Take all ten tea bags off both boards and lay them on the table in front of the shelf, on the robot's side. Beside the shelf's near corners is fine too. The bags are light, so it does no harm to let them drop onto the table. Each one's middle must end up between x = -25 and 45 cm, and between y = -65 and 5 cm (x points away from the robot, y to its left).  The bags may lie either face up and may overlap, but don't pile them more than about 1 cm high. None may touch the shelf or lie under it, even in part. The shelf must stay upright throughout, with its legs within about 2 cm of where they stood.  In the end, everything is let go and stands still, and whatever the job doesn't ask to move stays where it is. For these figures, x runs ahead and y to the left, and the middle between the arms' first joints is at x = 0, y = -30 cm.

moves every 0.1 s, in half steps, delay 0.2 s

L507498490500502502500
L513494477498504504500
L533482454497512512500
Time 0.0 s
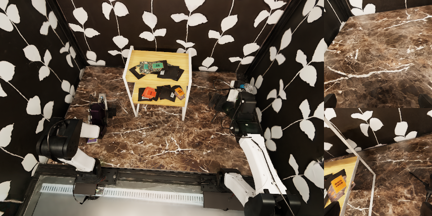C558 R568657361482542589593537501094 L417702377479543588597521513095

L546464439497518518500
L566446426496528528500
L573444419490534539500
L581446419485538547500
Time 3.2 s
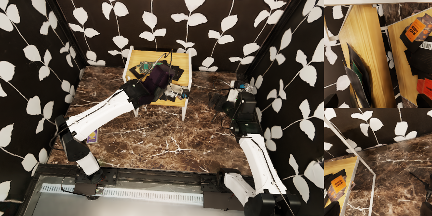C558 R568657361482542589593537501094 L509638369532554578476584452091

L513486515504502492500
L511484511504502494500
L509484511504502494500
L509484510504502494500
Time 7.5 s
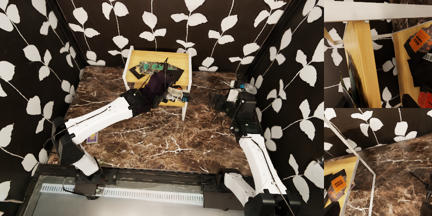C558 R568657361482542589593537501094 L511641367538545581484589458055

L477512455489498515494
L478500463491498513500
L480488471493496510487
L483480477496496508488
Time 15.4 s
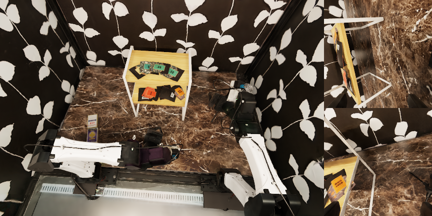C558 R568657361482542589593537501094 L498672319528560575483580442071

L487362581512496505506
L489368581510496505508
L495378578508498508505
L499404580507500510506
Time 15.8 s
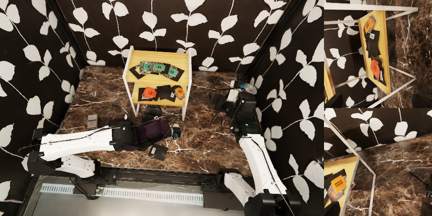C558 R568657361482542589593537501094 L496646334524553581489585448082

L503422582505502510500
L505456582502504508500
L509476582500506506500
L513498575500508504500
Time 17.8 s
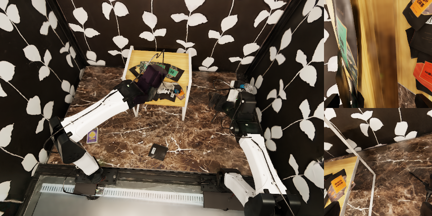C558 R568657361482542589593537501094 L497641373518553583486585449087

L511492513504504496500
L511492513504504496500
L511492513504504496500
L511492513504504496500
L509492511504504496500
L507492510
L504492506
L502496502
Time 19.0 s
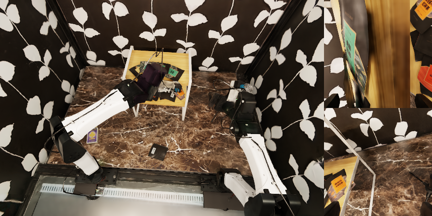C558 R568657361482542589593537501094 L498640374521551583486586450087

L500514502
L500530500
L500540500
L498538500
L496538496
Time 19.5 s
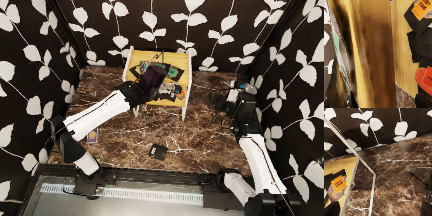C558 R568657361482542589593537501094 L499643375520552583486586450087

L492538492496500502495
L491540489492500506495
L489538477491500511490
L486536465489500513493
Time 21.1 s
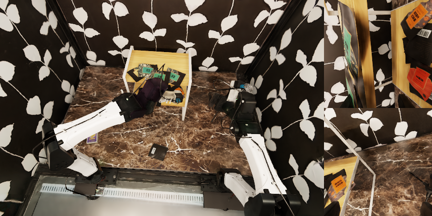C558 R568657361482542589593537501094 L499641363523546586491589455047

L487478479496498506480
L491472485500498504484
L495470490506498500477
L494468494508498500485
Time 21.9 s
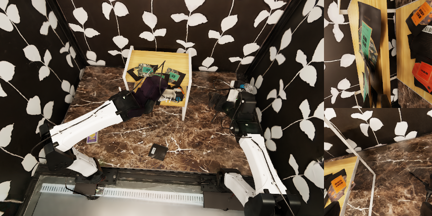C558 R568657361482542589593537501094 L499633361522542588492591459005

L488488429512500503500
L485484411508500502500
L478486405504496502498
L470492406502492500498
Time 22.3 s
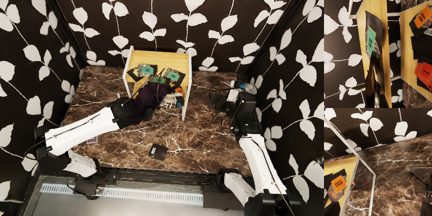C558 R568657361482542589593537501094 L500632354525537590490593465003

L462536428494488500498
L459578448490488503498
L458620468484486505498
L465634476482490505498
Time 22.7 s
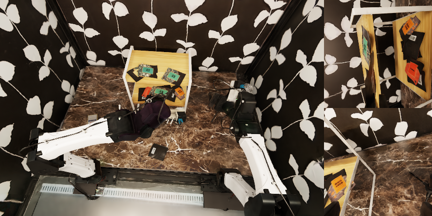C558 R568657361482542589593537501094 L501634340527538589488593464003

L474634475482492499498
L482628475482494495498
L490622475481496489498
L498622474481496487498
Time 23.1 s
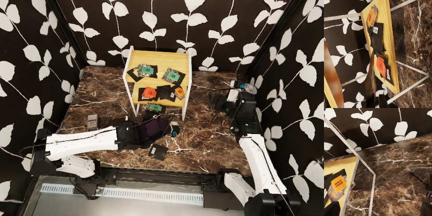C558 R568657361482542589593537501094 L495659337519549585481587454003

L502630474481498489498
L505636476479498491498
L507636476479498491498
L509630477481498489498
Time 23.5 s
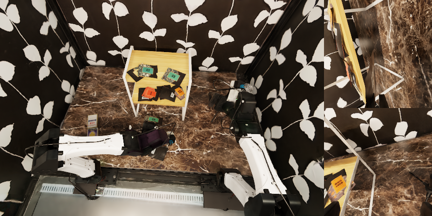C558 R568657361482542589593537501094 L492681333517558580480581445003

L511610485487498489498
L511594489491498487498
L516564495497498486498
L514544497499498486498
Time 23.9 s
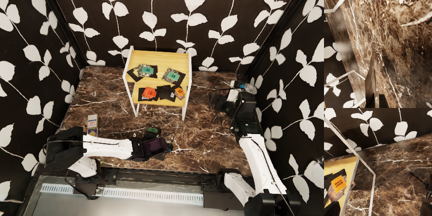C558 R568657361482542589593537501094 L491703330515566574478575438003

L514518497501496488533
L508504496501496490533
L504500496502496494522
hold
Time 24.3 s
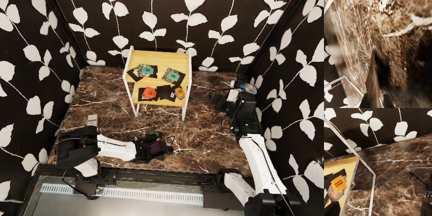C558 R568657361482542589593537501094 L492711330517566573481575437023

L496502496
L494502496
L494502496
L494502494
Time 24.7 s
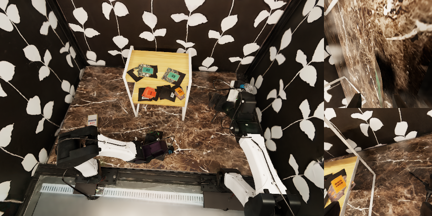C558 R568657361482542589593537501094 L493711330519565573483576437034

L494502494
L494502494
L494502494
L494502494
L494502494
L494502494
L494502496
L492502498
L490502501
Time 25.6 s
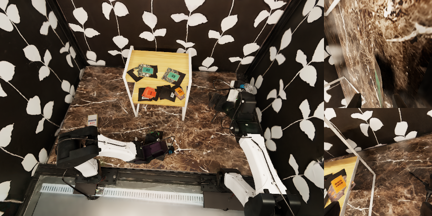C558 R568657361482542589593537501094 L494711330519565573484576437034

L490502501
L490502501
L490502501
L490502501
L492502500
L494502500
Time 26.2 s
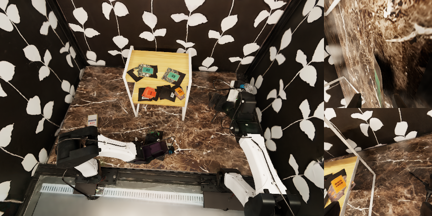C558 R568657361482542589593537501094 L493711330519565573485576437034

L496500500
hold
hold
hold
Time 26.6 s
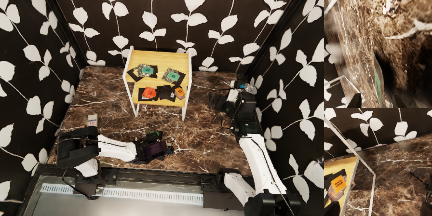C558 R568657361482542589593537501094 L493711330518565574484576437034

hold
L498494496
L498488492
L497472482500500498511
L497456476500500496511
L501428478502500494515
L505408484504500494510
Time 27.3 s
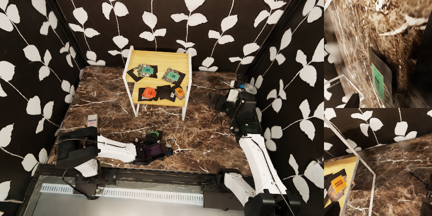C558 R568657361482542589593537501094 L491711328517566573482575437042

L516386499506502494512
L521374511508504496507
L526364527508506498509
L528360534510510499506
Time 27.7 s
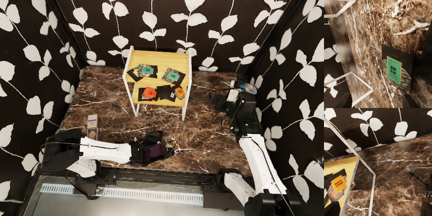C558 R568657361482542589593537501094 L493698325520564574483577438058

L530356540510512501508
L529356544510512503506
L531354542510514503509
L530356540510516501506
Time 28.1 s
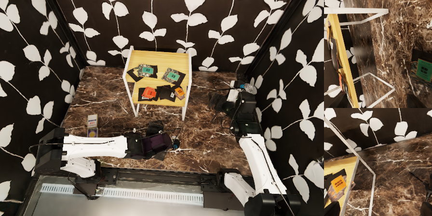C558 R568657361482542589593537501094 L499677329524560577484580443069

L532362538508516504508
L534368538506518506506
L537380542506518506508
L533392544504518506505
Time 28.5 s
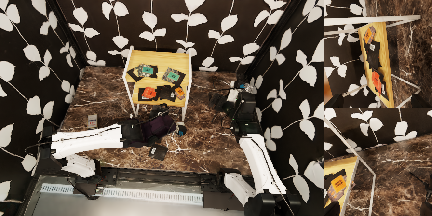C558 R568657361482542589593537501094 L505654336529553580485585449079

L525418553502516506505
L524440561502514506500
L518474565500512506500
L516494567500512504500
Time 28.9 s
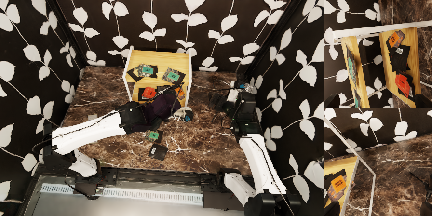C558 R568657361482542589593537501094 L510637345532550580483586453087

L518506565500512500500
L522502563502512496500
L525496555504512492500
L525494549503512490500
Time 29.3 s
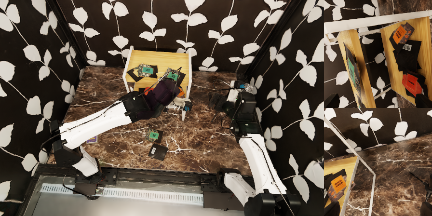C558 R568657361482542589593537501094 L509639355529553579477584451087

L524490539503512490500
L522488531503510490500
L521486521504510492500
L519484513504508492500
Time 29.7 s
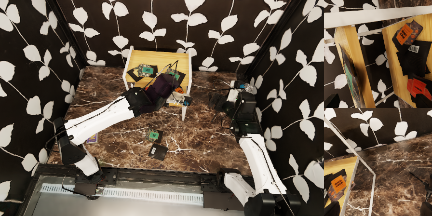C558 R568657361482542589593537501094 L510641362530554579477584451087

L517482511504508492500
L515480511504506492500
L515480509504506492500
L515480509504506492500
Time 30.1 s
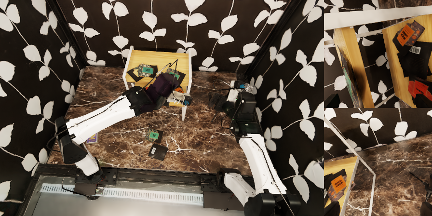C558 R568657361482542589593537501094 L510642363530554579476584452087

L515480509504506492500
L515480509503506490500
L515480509503506490500
L513480509504506492500
L508482508504504494500
L508484508504504494500
L508484508504504494500
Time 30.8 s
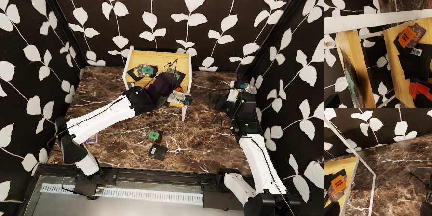C558 R568657361482542589593537501094 L511641363532553578477585452087

L508484508504504494500
L506484508502504494500
L506486508502504494500
L506486508502504494500
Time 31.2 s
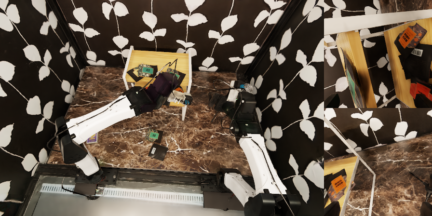C558 R568657361482542589593537501094 L511641363532553579477585452087

L506486506502504494500
L506484506504504494500
L506484506504502496500
L506484506504502496500
L506486506502504496500
L506486506502504494500
L508486506502504494500
L506486506502504496500
L506492508502502496495
L507498510502502494495
L509512511502502496486
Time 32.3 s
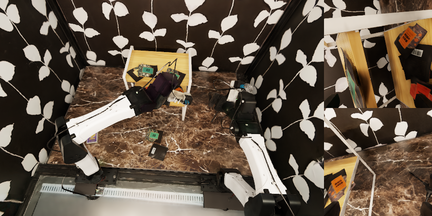C558 R568657361482542589593537501094 L512641363533553578477585452087

L509526513502504496489
L509534515502504496485
L509530517504504494490
L502532508500504500491
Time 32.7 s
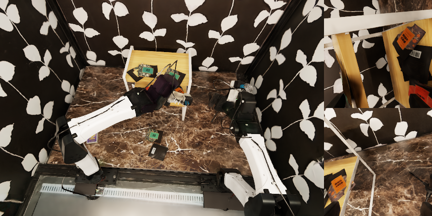C558 R568657361482542589593537501094 L512643364533552579478585453071

L498536498494504504500
L495532484492504508490
L492530472491506511492
L490528461489506513488
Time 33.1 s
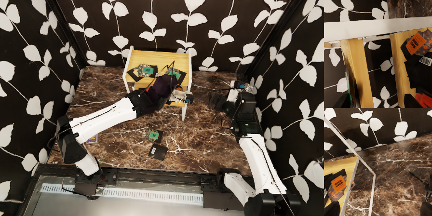C558 R568657361482542589593537501094 L514643366535546582484589457059

L487526453489504513491
L489518451489504513491
L489512455489504513500
L488500465489504511493
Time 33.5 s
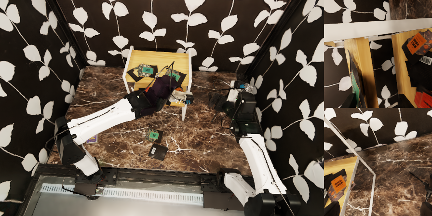C558 R568657361482542589593537501094 L514641364536545582484589458045

L488488473491502511495
L491480479494502506483
L497474486498502502486
L502470492502502498478
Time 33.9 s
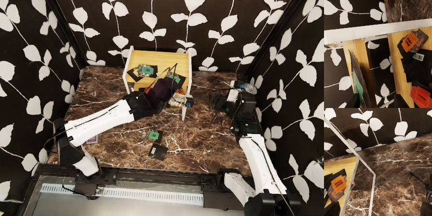C558 R568657361482542589593537501094 L513640360534548581480588456035

L504468496506502498485
L506462498512502493483
L504462496516502493490
L501464480518504493494
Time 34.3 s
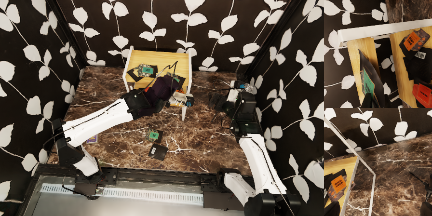C558 R568657361482542589593537501094 L513636360535547581481588457008

L494484462516504499500
L488478435514504497500
L483476415510504497500
L478476407506502498498
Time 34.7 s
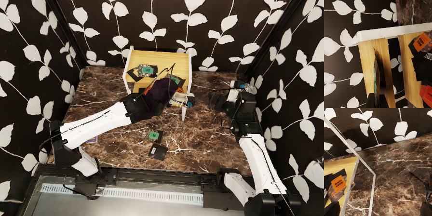C558 R568657361482542589593537501094 L513633357536539585484592464003

L471480410
L472520430496494496498
L477562449492492498498
L486606471486492503498
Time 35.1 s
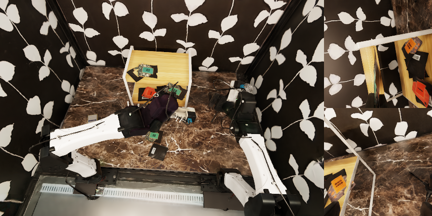C558 R568657361482542589593537501094 L513632342540537584482593468003

L497628478482494503498
L507628480482494499498
L519628479482496495498
L529632478480498493498
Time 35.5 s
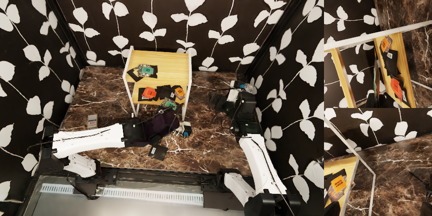C558 R568657361482542589593537501094 L510651336534546582475588460003

L531636478480498493498
L533636476477500491498
L535636476477500491498
L535632476479500489498
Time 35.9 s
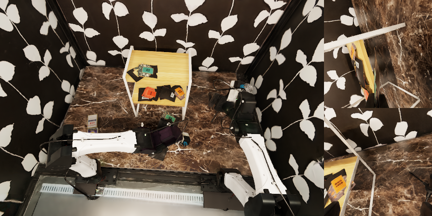C558 R568657361482542589593537501094 L511675333529556578471583452003

L535628476479500489498
L531610480485500487498
L529594486489500487498
L525564490493500484498
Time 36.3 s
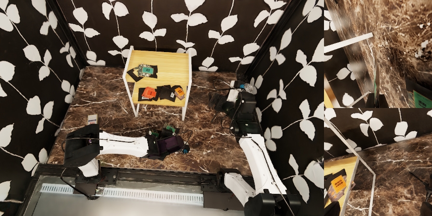C558 R568657361482542589593537501094 L513698330526564572468576444003

L524544495495502484498
L520520493497502486533
L518506493497502488533
L514500493497502490522
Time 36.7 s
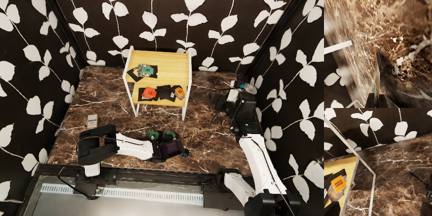C558 R568657361482542589593537501094 L514710329527566570470575441007

L510502491498502492500
L508504492498502494500
L508502492
L508502494
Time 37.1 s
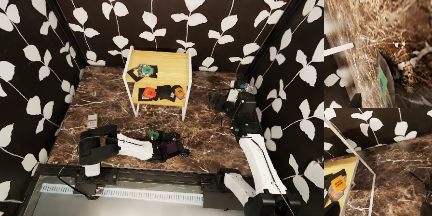C558 R568657361482542589593537501094 L515711329529565571472576442034

L506502494
L506502494
L506502494
L506502494
L506502494
L506502494
L504502496
L502502498
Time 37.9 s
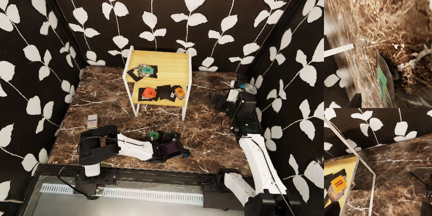C558 R568657361482542589593537501094 L516711329530565570473576441034

hold
hold
hold
L500496494
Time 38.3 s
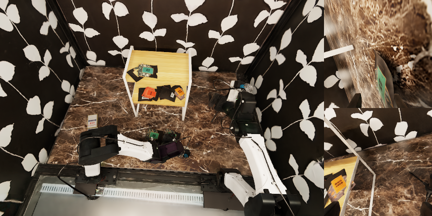C558 R568657361482542589593537501094 L516711328530565570473576441034

L497490490
L491472483500500500512
L485458477500500502512
L475428479502498500515
L465404486504498500509
L454384505506496500511
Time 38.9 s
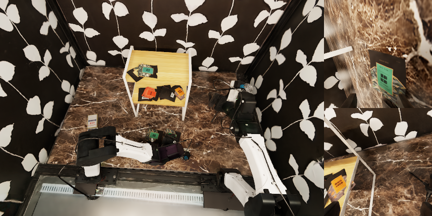C558 R568657361482542589593537501094 L516709325531566568472575441047

L443374519508496502507
L436364536510494501509
L435356548512496503506
L431354556514496503508
